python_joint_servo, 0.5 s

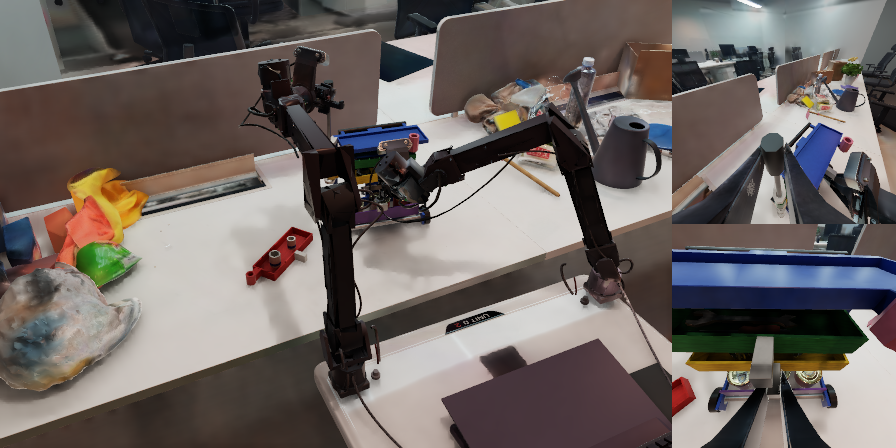R joints 57 114 86 -17 57 40, 395 22 155, 89 -15 -43, -16 -99 1, 12. L joints -4 98 96 -13 52 14, 476 139 370, 53 -83 -17, -84 -54 0, 20. Camera -663 619 930, 73 -32 -60, -40 -92 0
right.servo_j([1.001, 1.997, 1.498, -0.298, 0.996, 0.707])
right.gripper.move(0.012)
left.servo_j([-0.065, 1.717, 1.683, -0.230, 0.913, 0.245])
left.gripper.move(0.020)

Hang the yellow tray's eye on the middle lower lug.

right.servo_j([1.000, 1.993, 1.492, -0.275, 0.965, 0.697])
right.gripper.move(0.000)
left.servo_j([-0.065, 1.716, 1.605, -0.177, 0.912, 0.255])
left.gripper.move(0.005)
